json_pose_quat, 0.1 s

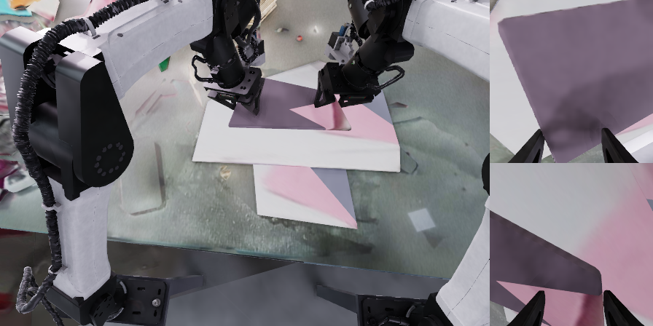R 417 -130 73, 4 26 -97, 20 -95 -25, 55. L 397 56 76, -9 -25 -96, -37 -89 26, 54. Camera 71 9 556, 37 7 -93, 7 -100 -5
{"right": {"position": [0.417, -0.130, 0.073], "rotation": [0.128, -0.986, -0.098, -0.034], "gripper": 0.055}, "left": {"position": [0.397, 0.056, 0.076], "rotation": [0.132, 0.973, -0.191, -0.019], "gripper": 0.054}}

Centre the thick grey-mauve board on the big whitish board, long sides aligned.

{"right": {"position": [0.414, -0.140, 0.053], "rotation": [0.153, -0.976, -0.152, 0.016]}, "left": {"position": [0.412, 0.031, 0.052], "rotation": [0.150, 0.977, -0.152, -0.013], "gripper": 0.055}}
